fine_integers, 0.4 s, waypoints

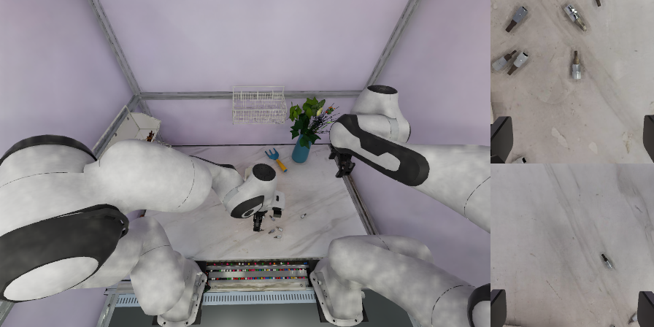R 335 -308 319, 1 0 -100, -100 1 -1, 85. L 201 -2 141, 0 1 -100, -99 16 0, 85. Camera -117 53 893, 63 -1 -77, -1 -100 0
33475,-30763,31873,-22092,22295,-125,8495,20090,-182,14119,-20346,23873,48,8493

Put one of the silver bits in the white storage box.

33475,-30763,31872,-22092,22295,-125,8495,19816,-62,13511,-20609,23759,72,8494
